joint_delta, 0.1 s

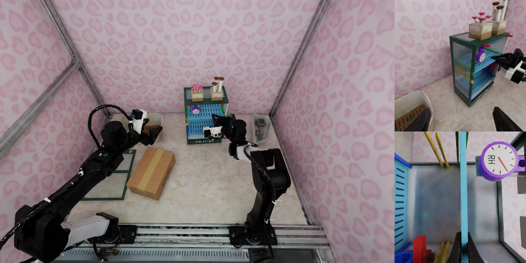R joints 9 105 57 49 -25 -89, 506 -147 227, 82 57 1, -1 -1 100, 6. L joints -18 67 52 5 17 4, 370 133 309, 81 -56 -18, -57 -82 -1, 77. Camera -145 -62 880, 64 0 -77, 1 -100 0

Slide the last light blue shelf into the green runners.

R496511522484494495494 L500500500500500500501
